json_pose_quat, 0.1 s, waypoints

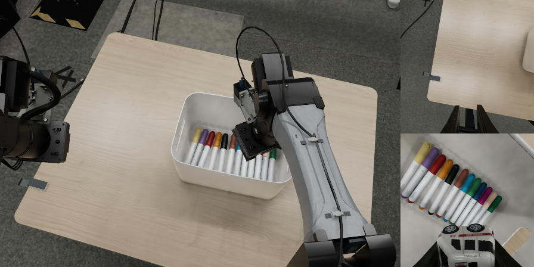R 399 -65 140, 15 9 -98, 63 -78 3, 56. L 256 288 235, 37 8 -93, 19 -98 -1, 22. Camera 61 -35 807, 44 12 -89, 27 -96 0
{"right": {"position": [0.399, -0.065, 0.140], "rotation": [0.018, -0.938, -0.334, -0.087], "gripper": 0.056}, "left": {"position": [0.256, 0.288, 0.235], "rotation": [0.021, -0.977, -0.094, -0.191], "gripper": 0.022}}

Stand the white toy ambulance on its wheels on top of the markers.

{"right": {"position": [0.395, -0.063, 0.124], "rotation": [0.010, -0.992, -0.049, -0.115], "gripper": 0.015}, "left": {"rotation": [0.025, -0.977, -0.097, -0.189], "gripper": 0.021}}
